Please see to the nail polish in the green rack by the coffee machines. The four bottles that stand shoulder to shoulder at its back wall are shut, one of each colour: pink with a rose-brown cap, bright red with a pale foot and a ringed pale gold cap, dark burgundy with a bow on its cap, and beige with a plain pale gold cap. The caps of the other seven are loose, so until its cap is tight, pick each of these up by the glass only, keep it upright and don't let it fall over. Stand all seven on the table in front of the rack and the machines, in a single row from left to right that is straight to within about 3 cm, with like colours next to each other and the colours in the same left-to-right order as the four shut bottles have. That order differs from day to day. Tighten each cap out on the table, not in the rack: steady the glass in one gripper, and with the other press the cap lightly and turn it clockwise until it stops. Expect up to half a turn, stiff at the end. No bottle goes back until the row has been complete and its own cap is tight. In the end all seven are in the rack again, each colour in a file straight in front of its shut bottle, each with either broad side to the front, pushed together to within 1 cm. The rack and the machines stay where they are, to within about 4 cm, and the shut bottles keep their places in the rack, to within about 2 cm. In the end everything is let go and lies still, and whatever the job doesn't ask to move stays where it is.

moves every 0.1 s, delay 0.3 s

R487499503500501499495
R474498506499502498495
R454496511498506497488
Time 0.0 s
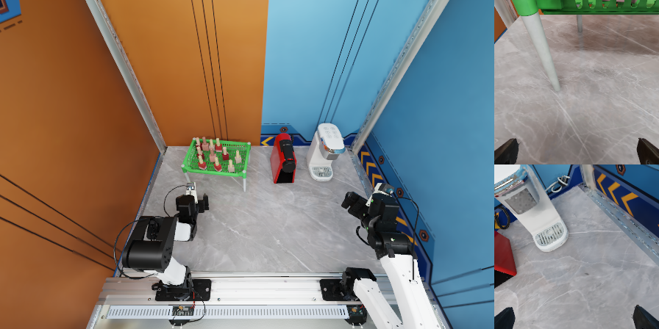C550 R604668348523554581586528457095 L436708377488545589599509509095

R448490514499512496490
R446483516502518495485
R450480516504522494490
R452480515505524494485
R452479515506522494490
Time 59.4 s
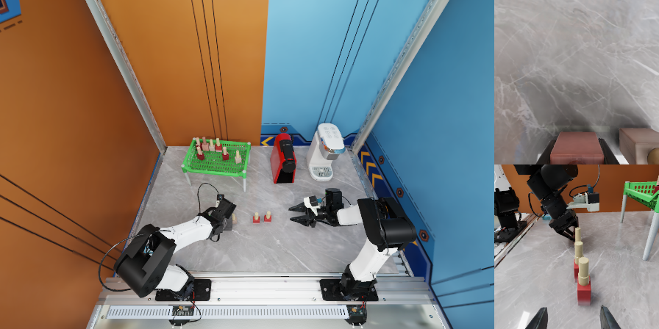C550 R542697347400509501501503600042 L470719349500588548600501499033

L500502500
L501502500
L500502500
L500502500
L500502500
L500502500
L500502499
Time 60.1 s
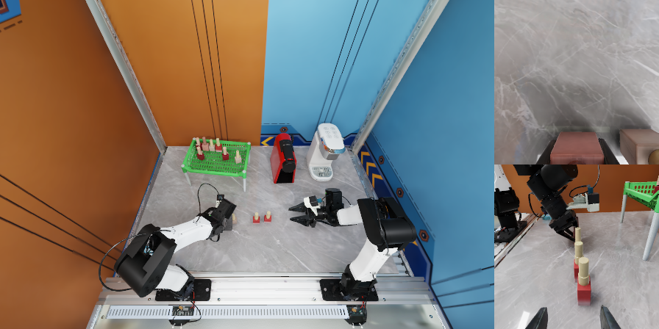C550 R542697347400509501501503600042 L470719350500587549600501499033

L500502499
L500502498
L500502498499500500514
L500502498498501500509
L500502498499501500508
hold
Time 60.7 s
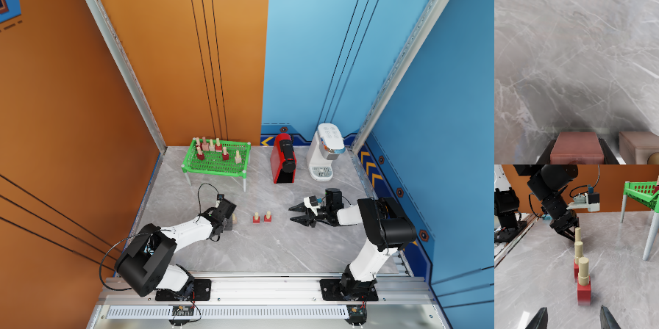C550 R542697347400509501501503600042 L470719350500587549600501500033

hold
hold
hold
L500486500
L500473500
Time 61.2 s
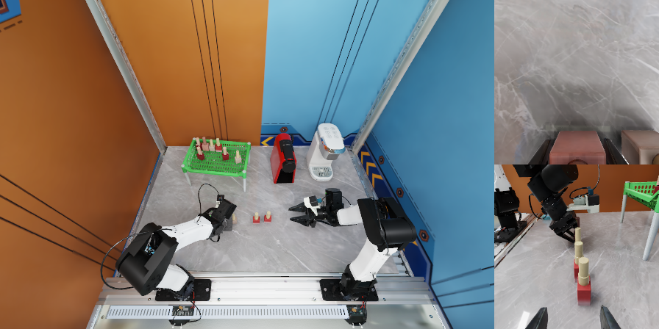C550 R542697347400509501501503600042 L470720349499588548600501499042

L500453501
L502437504
L501431506
L498434503
L496440513497499503500
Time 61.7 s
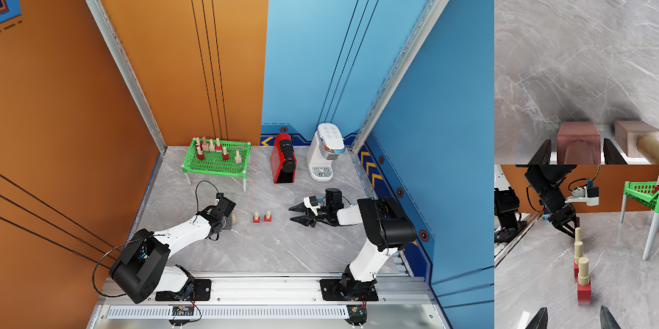C550 R542697347400509501501503600042 L470715349500588548600501499042

L494444523497498504500
L494447536498497504500
L496453542497497504500
L498461549498498504500
L499466555499498503500
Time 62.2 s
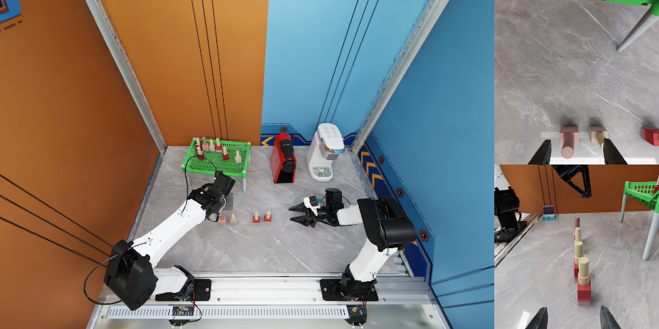C550 R542697347400509501501503600042 L473684359502585553600498501042

L499478561499499502500
L499488565499499502500
L500497568499499502500
L502502568
L502504557500500501500
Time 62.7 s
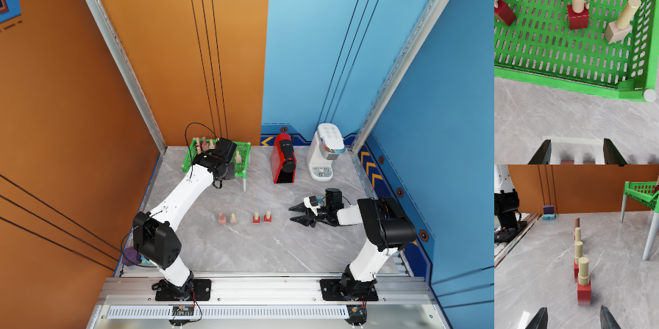C550 R542697347400509501501503600042 L474668383498584554600499505042

L500504545
L498502523
L497499511
L496499502
L497499502
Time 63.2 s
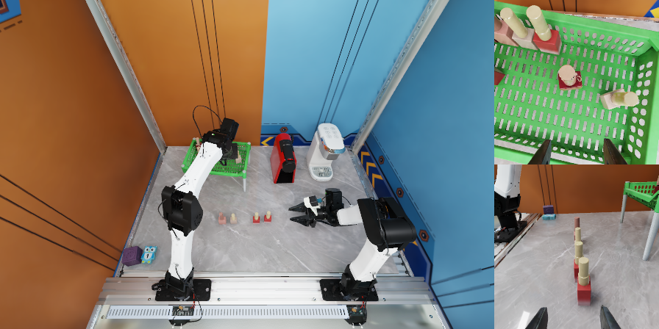C550 R542697347400509501501503600042 L475670407496584554600500507042

L497498504
L497497504
L498498504
L499501503
L500503502
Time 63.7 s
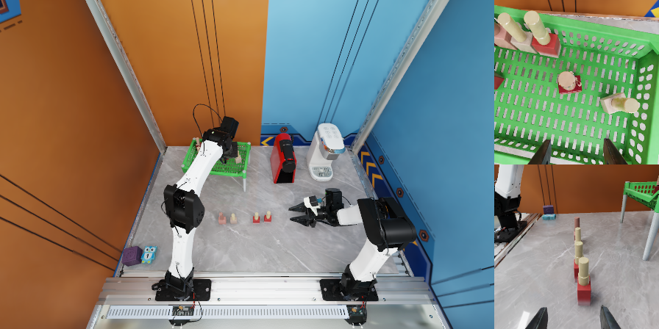C550 R542697347400509501501503600042 L475669408496585553600501506042

L500503501
hold
hold
hold
hold
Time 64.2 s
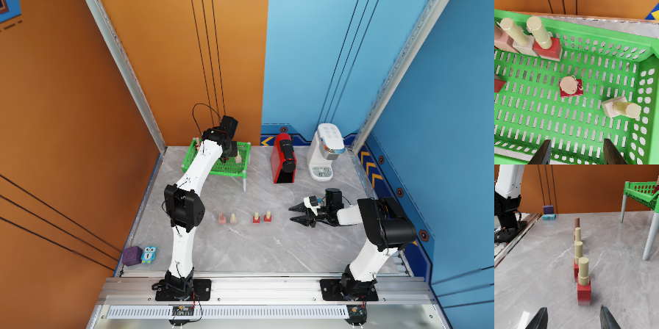C550 R542697347400509501501503600042 L475669409496585553600501506042

L498506510501496500500
L495513519502493500500
L493524528503491501500
L490532532504489501500
L493522525504491501500
L495522522505494500500
L496524519505496499500
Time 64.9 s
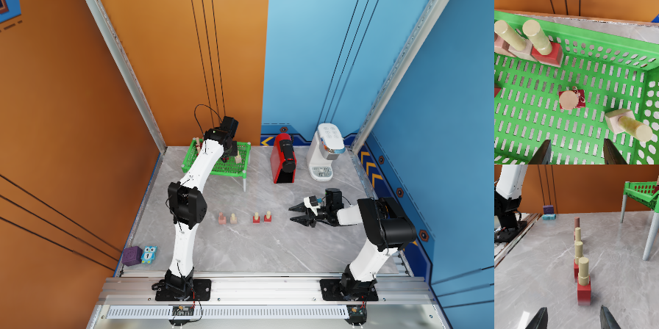C550 R542697347400509501501503600042 L474675414493585553599502510042

L497520516505497499500
L497521513504497500500
L499518513504497500500
L500514509503498500500
L499511507502498500500
